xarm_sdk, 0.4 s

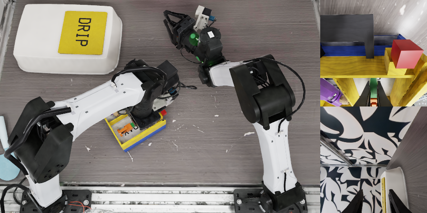R 544 -21 113, 75 67 1, 1 0 -100, 40. L 226 65 67, -8 14 -99, -84 -54 -1, 11. Camera -8 -7 851, 33 1 -94, 0 -100 -2
right.set_servo_cartesian([543.6, -21.2, 113.2, -89.5, -0.6, -48.3])
right.set_gripper_position(360)
left.set_servo_cartesian([225.7, 65.1, 66.7, -179.6, 9.0, -57.4])
left.set_gripper_position(99)

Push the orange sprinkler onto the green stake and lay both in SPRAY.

right.set_servo_cartesian([549.1, -29.1, 117.9, -90.7, -0.3, -47.2])
right.set_gripper_position(363)
left.set_gripper_position(236)
